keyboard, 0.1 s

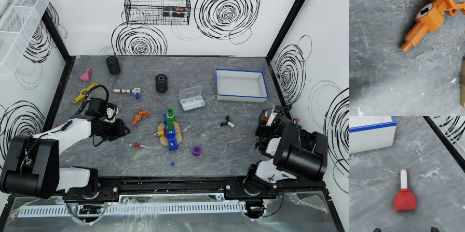R 441 812 478, 29 54 79, 94 -2 -33, 45. L -191 807 423, 45 84 31, 86 -50 11, 30. Camera 860, 2 85 53, 100 -3 0

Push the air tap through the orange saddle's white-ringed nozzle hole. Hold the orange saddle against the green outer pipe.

L> a1 w2 i3 e2 j1
